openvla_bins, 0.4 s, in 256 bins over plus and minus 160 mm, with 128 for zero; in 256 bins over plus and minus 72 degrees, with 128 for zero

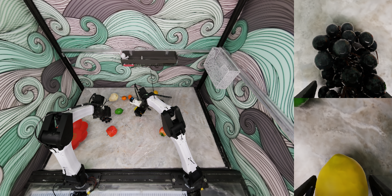R -61 105 923, -36 46 81, 46 -66 59, 88. L -344 136 905, -8 32 95, 99 -12 13, 86. Camera 799, 0 -65 -76

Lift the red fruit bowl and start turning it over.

131 125 119 127 128 128 240 127 130 119 125 128 128 237
